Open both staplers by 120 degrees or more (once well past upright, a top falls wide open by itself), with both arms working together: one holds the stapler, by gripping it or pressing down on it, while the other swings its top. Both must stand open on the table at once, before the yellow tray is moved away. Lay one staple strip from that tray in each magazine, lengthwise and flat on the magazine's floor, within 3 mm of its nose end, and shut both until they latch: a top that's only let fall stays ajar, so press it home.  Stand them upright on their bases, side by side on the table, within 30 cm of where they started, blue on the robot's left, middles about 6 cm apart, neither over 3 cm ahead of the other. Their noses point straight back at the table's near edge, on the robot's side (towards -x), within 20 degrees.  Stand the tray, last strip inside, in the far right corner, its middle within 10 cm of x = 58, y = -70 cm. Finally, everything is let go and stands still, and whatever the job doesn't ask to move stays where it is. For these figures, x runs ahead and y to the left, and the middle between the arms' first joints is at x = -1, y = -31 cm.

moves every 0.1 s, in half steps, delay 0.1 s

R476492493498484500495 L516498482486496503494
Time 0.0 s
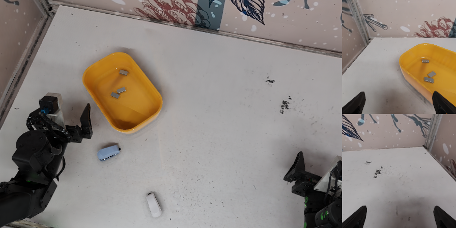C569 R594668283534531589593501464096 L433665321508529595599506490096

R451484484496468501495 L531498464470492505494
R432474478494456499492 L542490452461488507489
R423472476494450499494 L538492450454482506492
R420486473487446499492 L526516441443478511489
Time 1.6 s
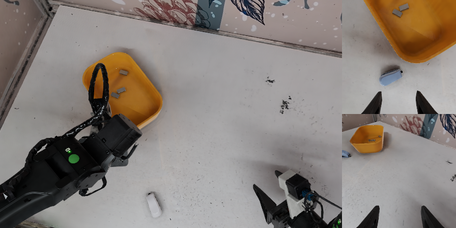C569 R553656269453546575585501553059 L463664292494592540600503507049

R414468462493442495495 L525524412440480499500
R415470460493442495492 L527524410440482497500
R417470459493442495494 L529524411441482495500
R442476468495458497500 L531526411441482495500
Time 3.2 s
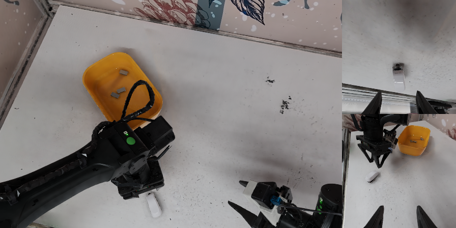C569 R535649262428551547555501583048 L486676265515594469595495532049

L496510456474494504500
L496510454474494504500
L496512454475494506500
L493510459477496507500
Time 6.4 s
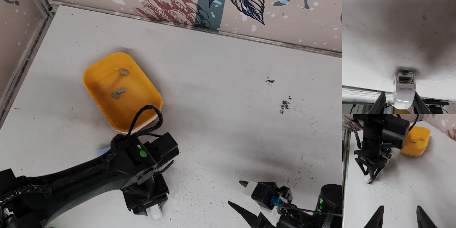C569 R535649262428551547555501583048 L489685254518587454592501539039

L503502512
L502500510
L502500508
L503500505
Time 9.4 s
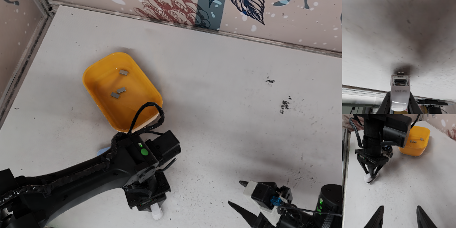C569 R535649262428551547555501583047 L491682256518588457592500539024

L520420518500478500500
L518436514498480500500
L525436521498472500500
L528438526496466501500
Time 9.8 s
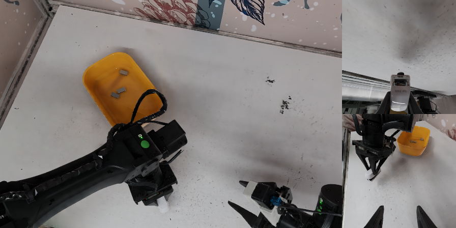C569 R535649262428551547555501583047 L495673260522589460589499546024

L526444525496468501500
L534442531496464499500
L536444533494460501500
L531454528492466502500
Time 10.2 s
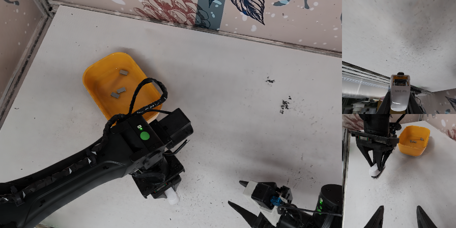C569 R535649262428551547555501583047 L501665264528589464582497557024

L536454533492464502500
L537456535491460504500
L531462530493466504500
R484494512 L531460530494466501500
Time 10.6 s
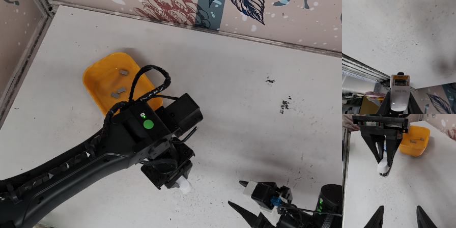C569 R535649262428551547555501583047 L507657270535588469572496570024

R470490521 L527464527493466504500
R463486527 L527466531495468503500
R474482530 L522474526497474503500
R479472535502506502500 L510486516497482503500
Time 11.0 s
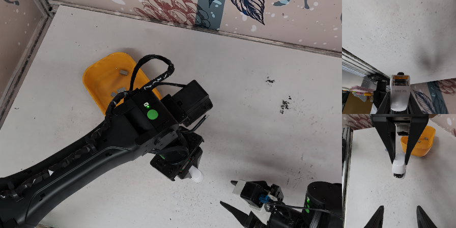C569 R530651262427552544553502585047 L513651274539588473561497579024

R480464537505506503500 L502496508497488503500
R479462535507506503500 L501500506497492503500
R483466533507506503500 L501500506
R484468530507504503500 L504500507
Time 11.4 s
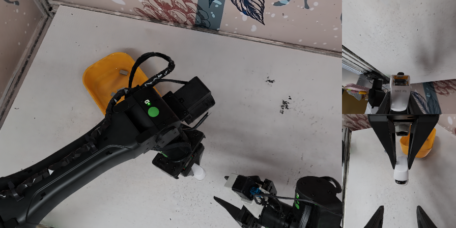C569 R527650264428553544554503584047 L513650275539588473557499582024

R485466532507504503500 L504500507
R482464531507504503500 L504498507
R484464530507504505500 L501498506
R487468525507504505500 L501498506
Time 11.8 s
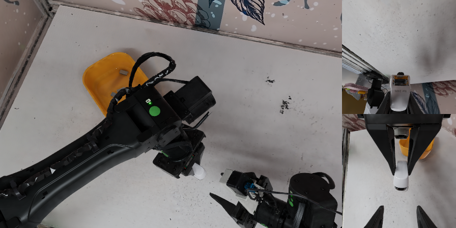C569 R525650266428553545554503584047 L513650275539588473556500583024

R493470524507502503500
R494470520507502503500
R494470520507502503500
R496472517507502503500
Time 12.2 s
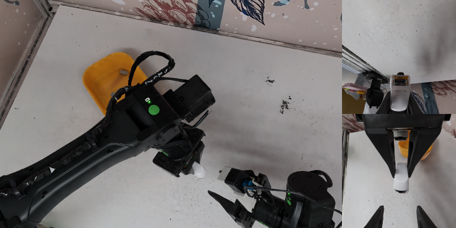C569 R525649267429553545555503584047 L513650275539588474556500583024

R496472517507502503500
R495476515507500503500
R496486509
R498494502
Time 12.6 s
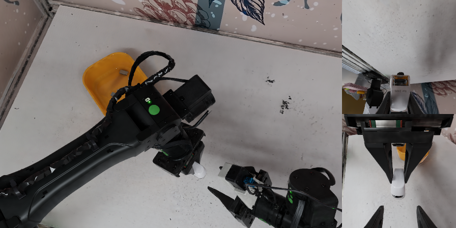C569 R524646269428551547555500583047 L513650275539588474556500583024

hold
hold
R487510505500504502500
R476518512500508502500
R478522511500508500500
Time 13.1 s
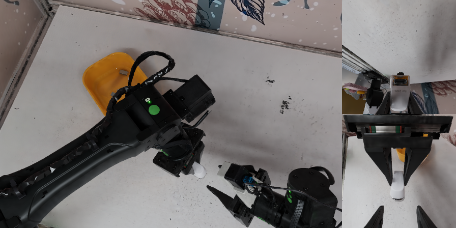C569 R523645270428550548555500583047 L513650275539588474556500583024

R484532512496510499500
R492538510496510499500
R489542507494510499500
R493542504496508499500
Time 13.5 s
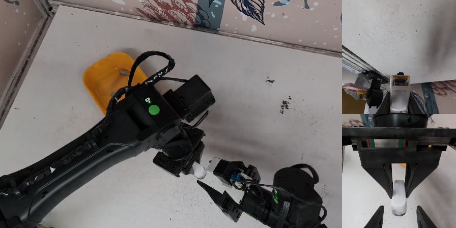C569 R518647272429549550558500582047 L513650275539588474556500583024

R495536503496506499500
R497534505497506497500
R497536505495504497500
R497536503
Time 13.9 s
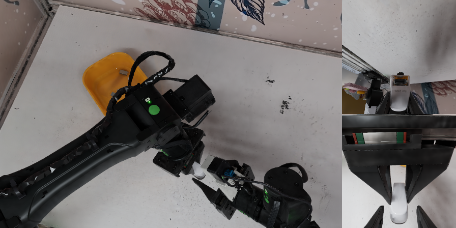C569 R516648273430549551559500581047 L513650275539588474556500583024

R498534500
R502528498
R503524495
R506524492
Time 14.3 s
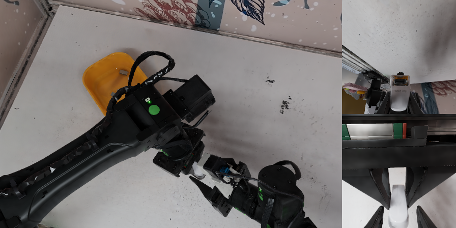C569 R515650275430549552559500581047 L513650275539588474556500583024

R506526492
R506526492
R505522493
R503514495
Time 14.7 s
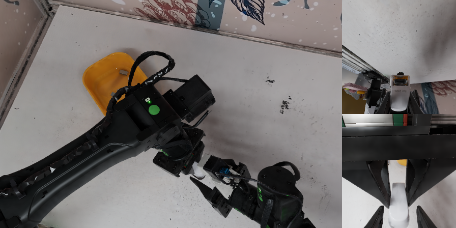C569 R516652274431551551560501580047 L513650275539588474556500583024

R502508498
R502504498
hold
hold
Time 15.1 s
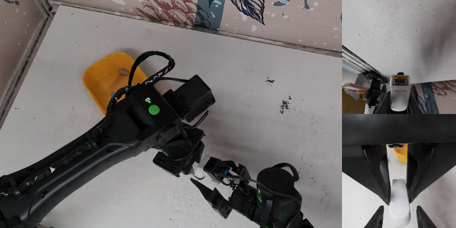C569 R516653274431551551560501580047 L513650275539588474556500583024

hold
hold
R500498500500500500460
R500498500500500500460
R500500500500500500473
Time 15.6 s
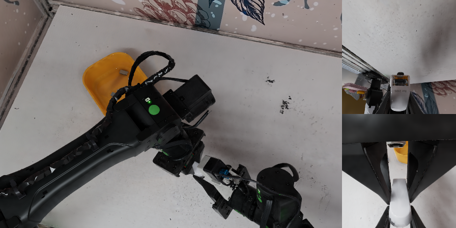C569 R516653274431551551560501580027 L513650275539588474556500583024

R500500500500500500474
R500498500500500500474
hold
L500492500493500485500
L502484498484500473500
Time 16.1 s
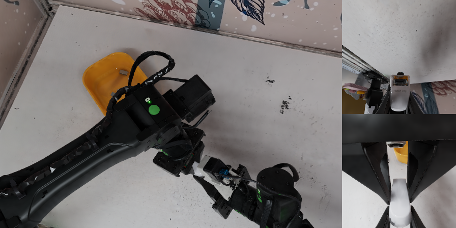C569 R516653274431551551560501580027 L513650276539588474556500583024

L496480499475502461500
R498496500 L490470502471500455500
R496494501 L483464506471500451500
R498494500 L480464511473500451500
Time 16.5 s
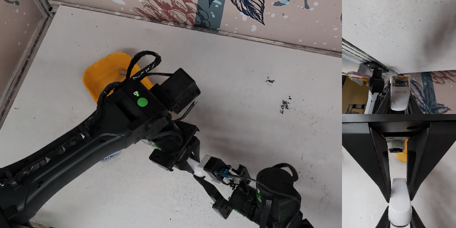C569 R516653274432552551561501579027 L513649276555574461557501582024

R498496500 L474466512475500452500
L471472515475500452500
L467478518477498454500
L464484520477498454500
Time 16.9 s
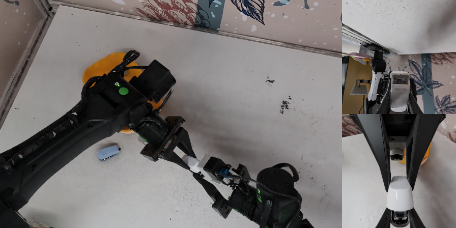C569 R516652274431551552560501580027 L511646278571551450557502582024

L462492521475498454500
L465498518475500452500
L476504510477502460500
L482508504481502469500
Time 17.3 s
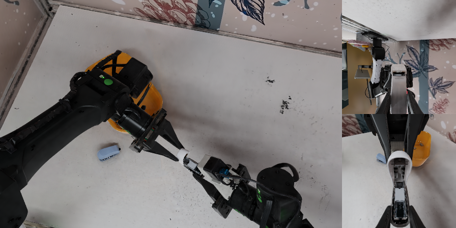C569 R516653274431551552561501580027 L505647282579531447556500583024

L485506499487500476500
L485504499490500482500
L485504499488500484500
L485506499487498487500
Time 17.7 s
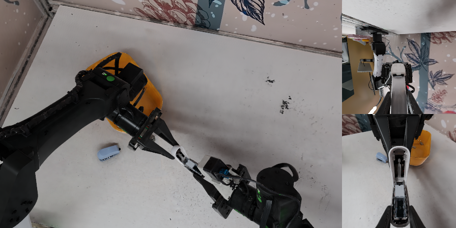C569 R516653274431551551560501580027 L504649283580524446556498583024

L486504501487498487500
R498496500 L488498501489498488500
R498496502 L492494500490498492500
R500496502 L494488499490496494500
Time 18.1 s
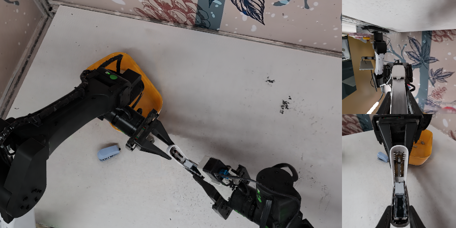C569 R516653273431552550560501580027 L502652283581520444557498582024

R501496504 L496484499491496496500
R501496504 L496484499491496496500
R501496504 L496484499491496496500
R501498504 L498486498491496496500
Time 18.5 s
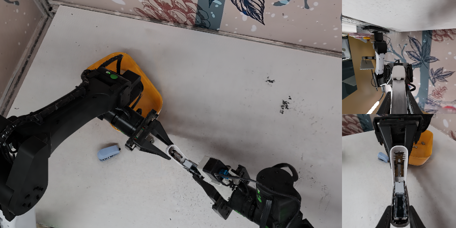C569 R516653273430551550559501581027 L502652283581519444557497582024

L498488498491496496500
L500490498493498497500
R504504501 L500492498494498499500
R504506501 L500496498
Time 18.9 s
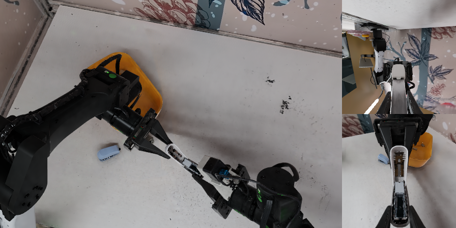C569 R515652274430550551559501581027 L501650284582516445556498583024

R504506501
R504506499
R504506499
R504506499 L500500498498500500522
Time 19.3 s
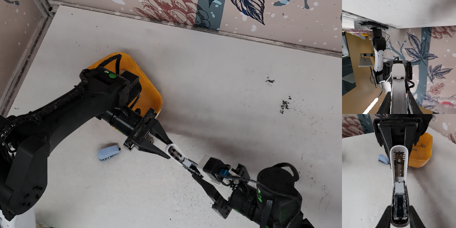C569 R515652274430550551559501581027 L501650284582516445556498583024

R504506499 L500500498498500500522
L499504496500502502513
R496496499 L501506496
R496494499 L501508496
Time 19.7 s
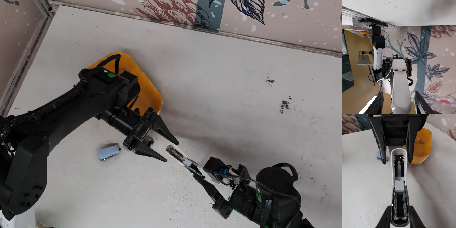C569 R516653274432553551561501580027 L501649284583514446555500584045

R496494501 L502508498
R496494501 L494492501513504513500
R496494499 L487476505523504528500
R496494501 L480462511531504538500
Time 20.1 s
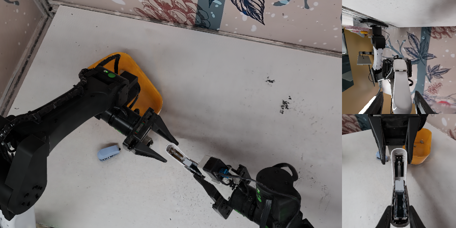C569 R516653274432553551561501580027 L501649284582516445555502583045

R496494501 L475446516540502542500
R496494501 L469452519539500547500
R496496501 L463470519534498552500
R496508501502516502490 L459492519532496552500
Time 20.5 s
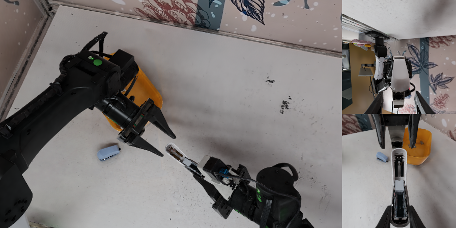C569 R516653274431552551560501580027 L499641286576539448557498582045

R497518503500532502490 L457502520532496552500
R498532502498546502490 L454508514538500549500
R508534508498558502490 L454506512543506544500
R515526519503566503490 L450510505547512535500
